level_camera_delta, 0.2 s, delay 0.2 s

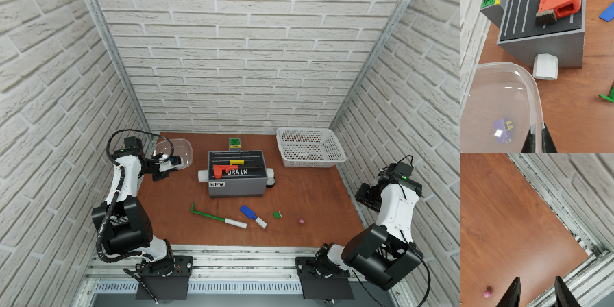R 547 679 336, 22 94 25, 76 0 -65, 36. L -229 650 469, 58 70 42, 18 39 -90, 6. Camera 865, 1 76 65, 100 -2 0

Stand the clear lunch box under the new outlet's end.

R500500500500500500501 L490561468496498490494
